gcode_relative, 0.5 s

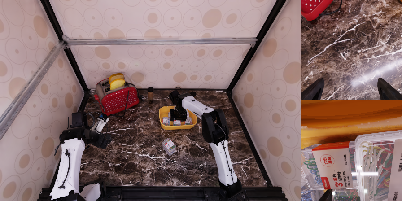R 441 -118 23, 9 -1 -100, -3 -100 1, 49. L 243 306 173, 44 -22 -87, -43 -91 1, 87. Camera -123 64 895, 65 -1 -76, 0 -100 0

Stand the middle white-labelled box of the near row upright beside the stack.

T1 G91 G1 X-6.7 Y-0.3 Z49.6 A-0.5 B-8.8 C0.0 S38.1
T2 G91 G1 X0.0 Y0.0 Z0.0 A0.0 B0.0 C0.0 S87.6
